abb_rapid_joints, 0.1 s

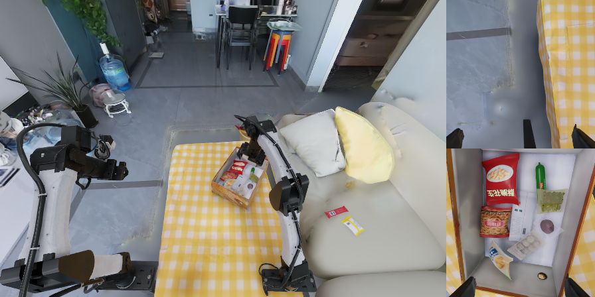R joints 17 129 140 -90 0 42, 440 -172 607, 18 6 -98, -41 -90 -13, 76. L joints 13 77 99 -85 6 12, 270 354 726, 48 1 -88, 0 -100 -1, 92. Camera -119 -42 1275, 69 -1 -72, 1 -100 2
T_ROB_R: MoveAbsJ [17.0,128.8,139.7,-90.3,0.2,42.1], vmax, fine, tool0;
T_ROB_R: g_MoveTo 76.4;
T_ROB_L: MoveAbsJ [12.6,76.5,98.9,-84.9,6.3,11.9], vmax, fine, tool0;
T_ROB_L: g_MoveTo 91.8;

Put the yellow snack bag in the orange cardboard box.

T_ROB_R: MoveAbsJ [9.6,129.2,138.1,-89.8,0.5,25.9], vmax, fine, tool0;
T_ROB_R: g_MoveTo 77.5;
